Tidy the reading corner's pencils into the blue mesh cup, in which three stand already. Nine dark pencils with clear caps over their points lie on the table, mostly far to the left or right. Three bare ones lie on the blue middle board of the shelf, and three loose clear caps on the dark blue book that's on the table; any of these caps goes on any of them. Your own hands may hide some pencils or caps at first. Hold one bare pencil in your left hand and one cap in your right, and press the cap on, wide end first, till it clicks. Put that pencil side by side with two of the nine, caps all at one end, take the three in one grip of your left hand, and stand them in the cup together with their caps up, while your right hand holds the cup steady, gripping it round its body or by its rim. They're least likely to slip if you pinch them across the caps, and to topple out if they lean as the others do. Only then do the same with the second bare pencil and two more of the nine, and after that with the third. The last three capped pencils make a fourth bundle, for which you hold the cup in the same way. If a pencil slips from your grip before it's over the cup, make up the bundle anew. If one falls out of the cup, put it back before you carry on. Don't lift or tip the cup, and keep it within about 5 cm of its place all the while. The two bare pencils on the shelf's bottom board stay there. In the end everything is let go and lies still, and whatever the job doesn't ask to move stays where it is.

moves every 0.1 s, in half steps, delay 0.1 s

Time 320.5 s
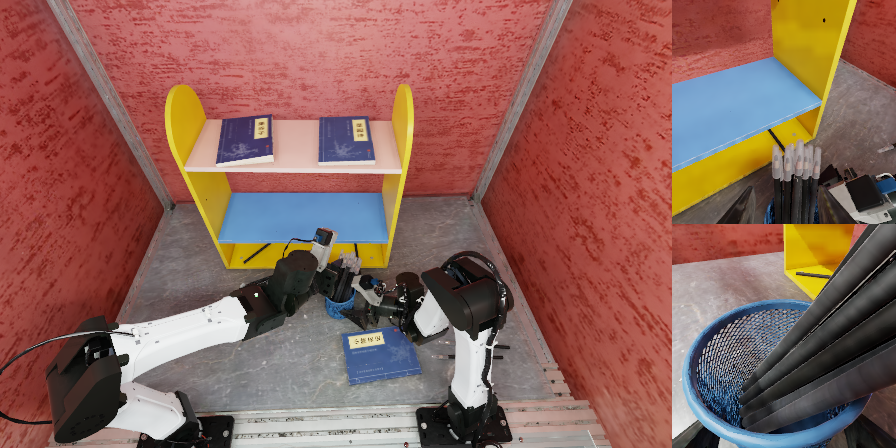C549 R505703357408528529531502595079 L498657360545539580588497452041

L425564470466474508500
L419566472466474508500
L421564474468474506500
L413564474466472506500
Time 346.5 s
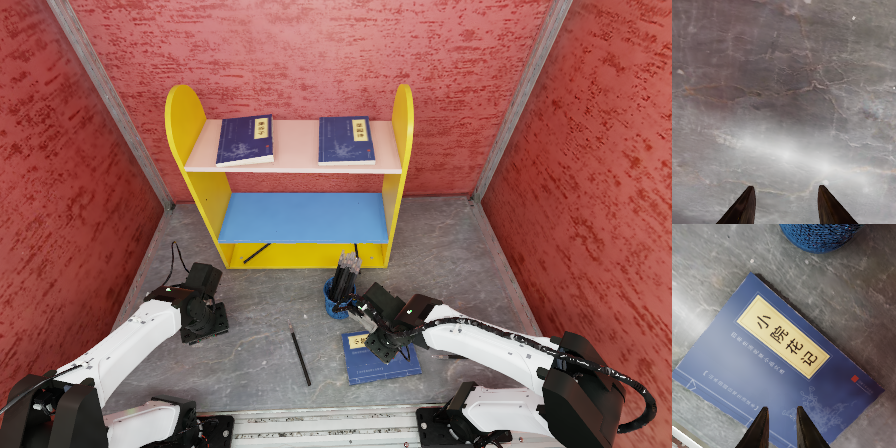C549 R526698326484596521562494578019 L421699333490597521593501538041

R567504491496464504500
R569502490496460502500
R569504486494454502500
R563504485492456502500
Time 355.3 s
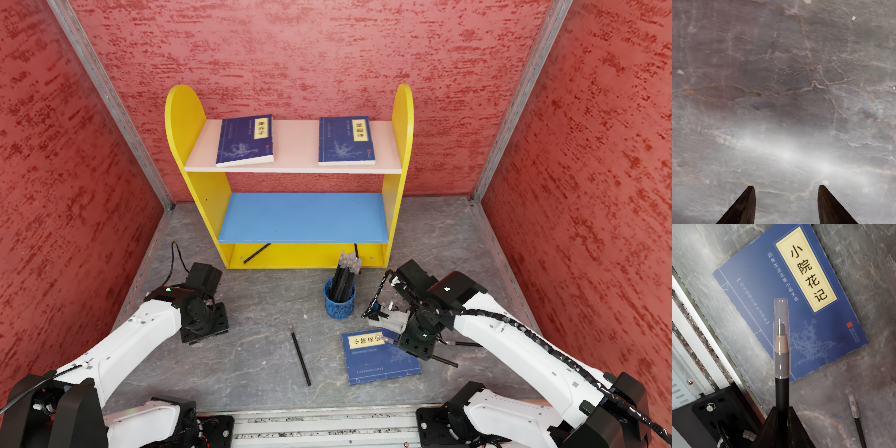C549 R537683317486599501540504592007 L421699333490597521593501538041

R432476537516540509494
R428474538515538511494
R418474536515538511494
R398478535515536511494
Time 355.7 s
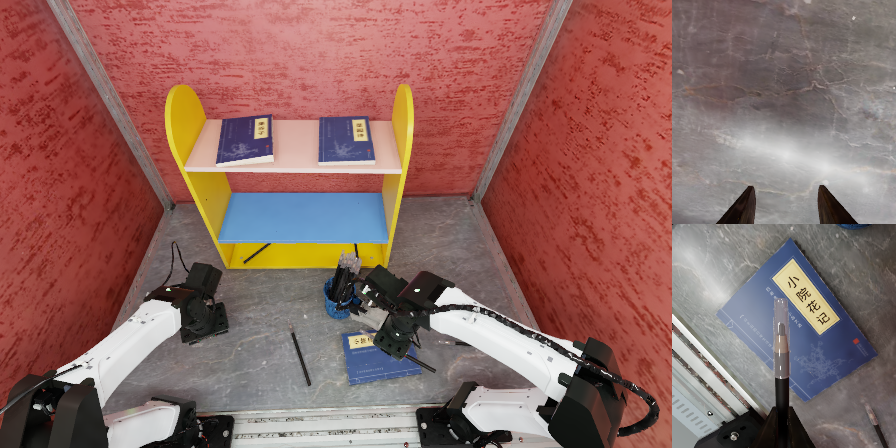C549 R527684319489599504553502585007 L421699333490597521593501538041

R418476532515530513494
R420476532515532513494
R414474532515532513494
R394476531515532513494
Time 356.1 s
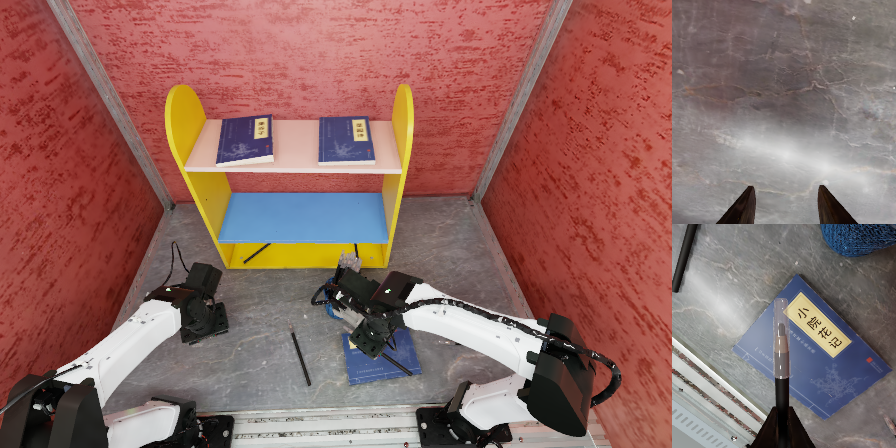C549 R518686320490599506561501579007 L421699333490597521593501538041

R418476528513528513494
R420478532513530513494
R414480534513534513494
R396486535513536511494
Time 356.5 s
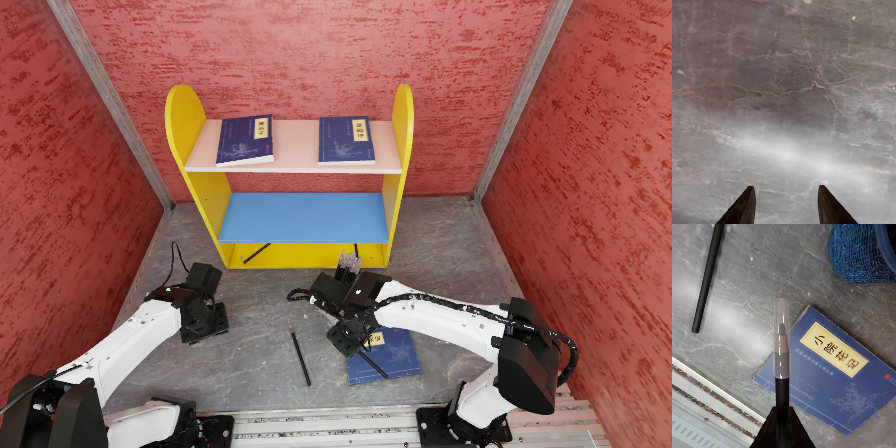C549 R505687321492599509570500571007 L421699333490597521593501538041

R400504541513536513494
R411516550513538513494
R421522554513538513494
R431526557513536513494
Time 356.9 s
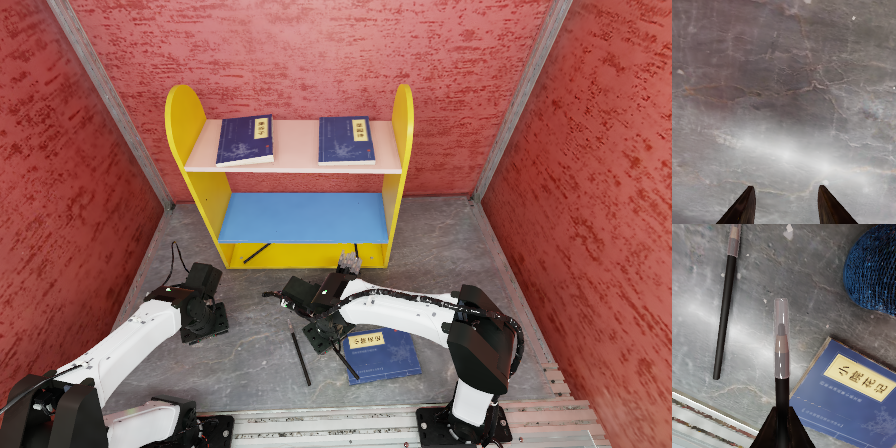C549 R494693325495599510580498560007 L421699333490597521593501538041

R441524557515532515494
R453518554515528515494
R459510550515524515494
R463504548515522513494
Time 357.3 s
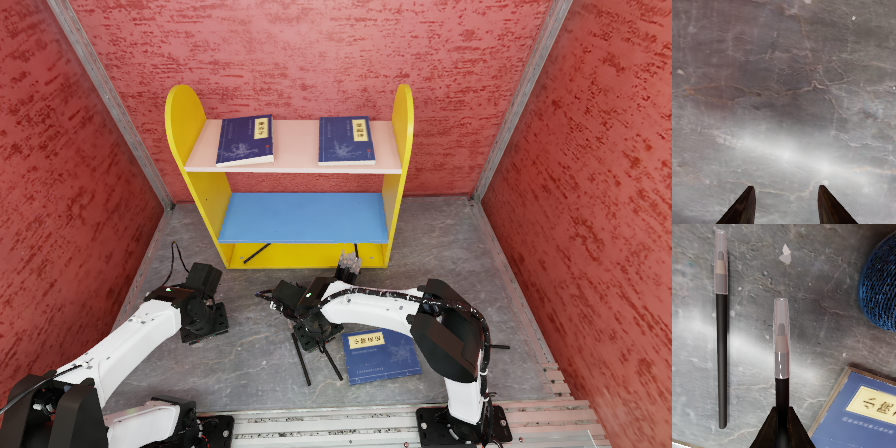C549 R488702328497599512586497551007 L421699333490597521593501538041

R470502543513518513494
R472498539513516511494
R474496535513514511494
R478496531512514509494
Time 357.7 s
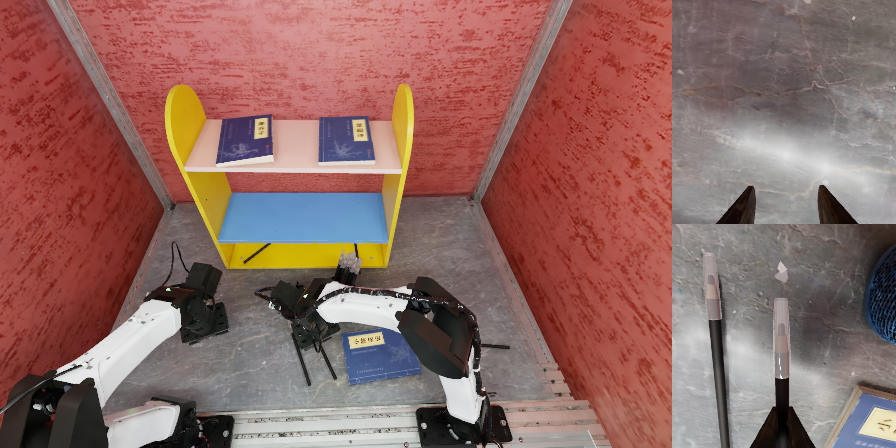C549 R486706331496599513589498546007 L421699333490597521593501538041

R480498529512514509494
R482500529512514509494
R484498529512512509494
R489494527512510507494
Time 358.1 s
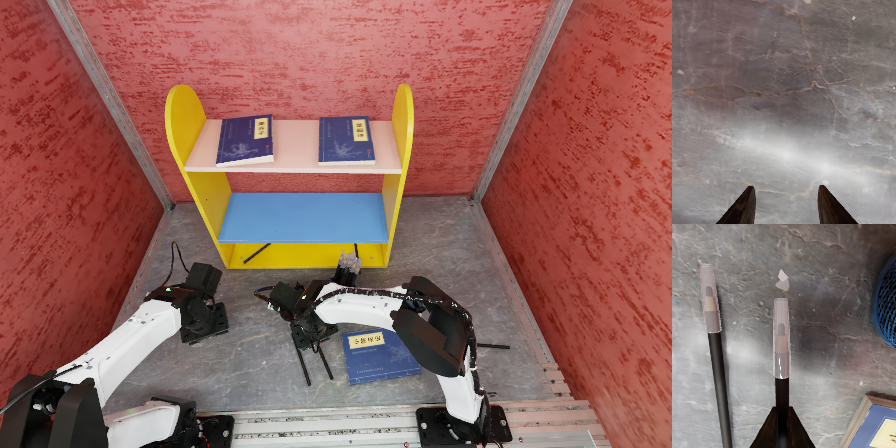C549 R485708332495599514590499543007 L421699333490597521593501538041

R489490525510510507494
R489488523510508505494
R491488524510508505494
R489486523510508505494
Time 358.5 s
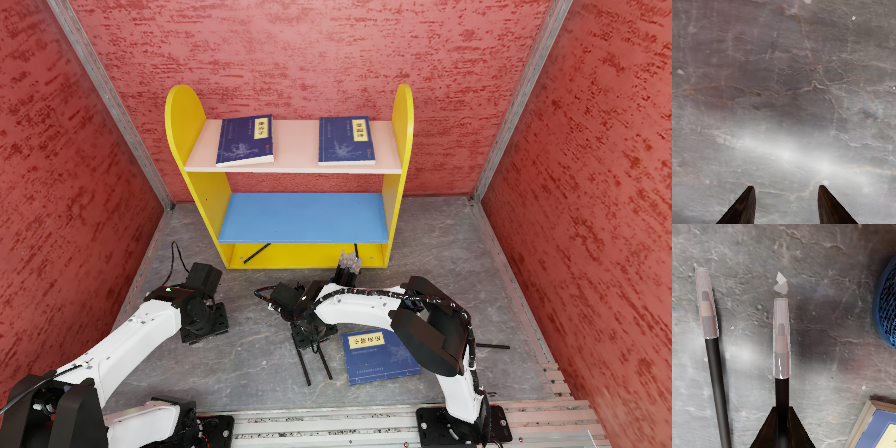C549 R485709332495599514591499541007 L421699333490597521593501538041

R489486521510506507494
R489486517508504504494
R489486511506502504494
R490488507
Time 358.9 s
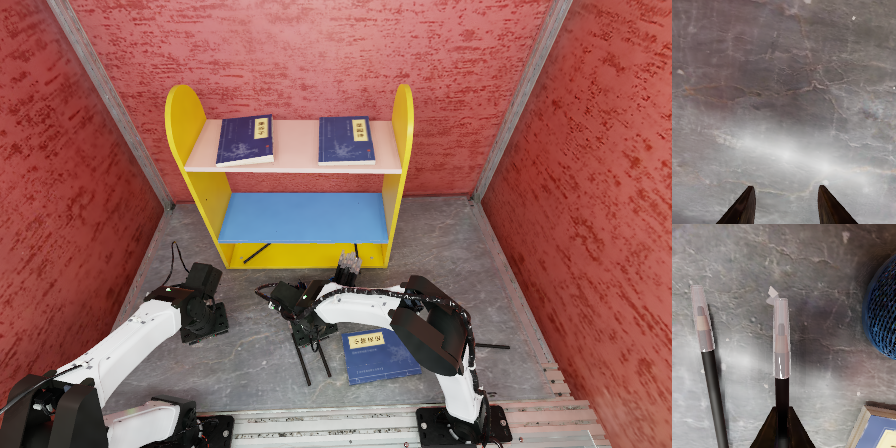C549 R485708334495598517592498539007 L421699333490597521593501538041

R494492504
R496496500
hold
hold
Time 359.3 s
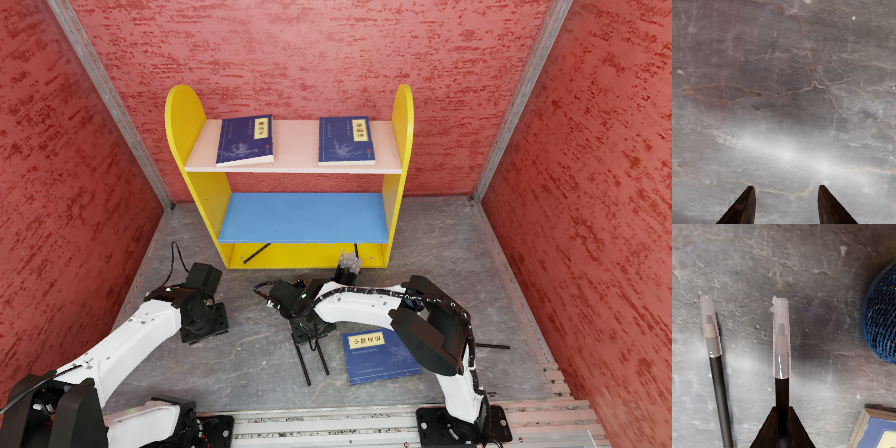C549 R484708335494598519592498538007 L421699333490597521593501538041

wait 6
R500508500
R500518502
R500524502
R504530500
R510538499
R514544495496500494494
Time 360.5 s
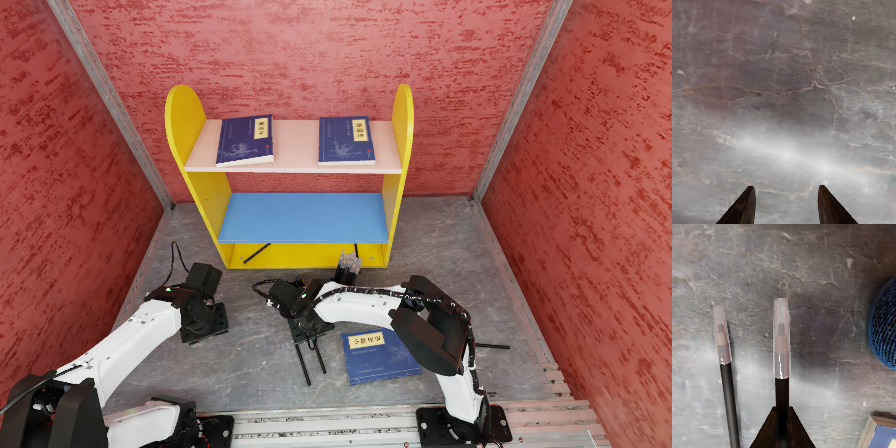C549 R482707336491597520592501538007 L421699333490597521593501538041

R516546495496500494494
R516544495496500494494
R514538495496500494494
R514532495496500494494
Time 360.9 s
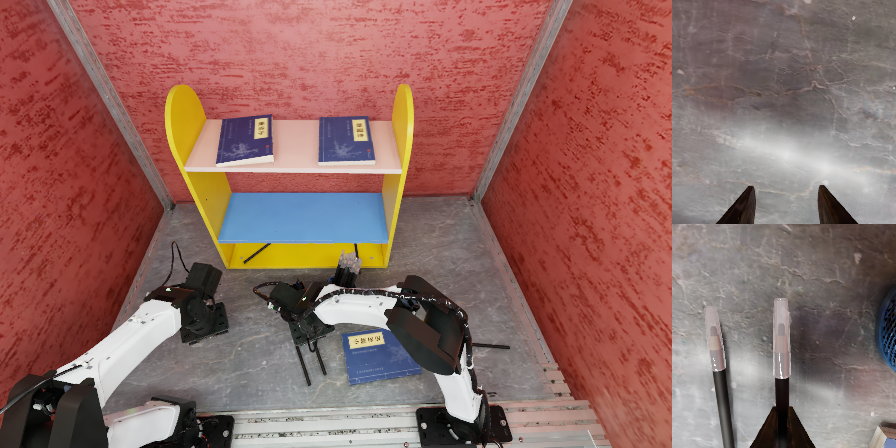C549 R482710336491597520592501538007 L421699333490597521593501538041

R516528495496500494494
R516526495496500494494
R516526493496500494494
R518526493496500494494
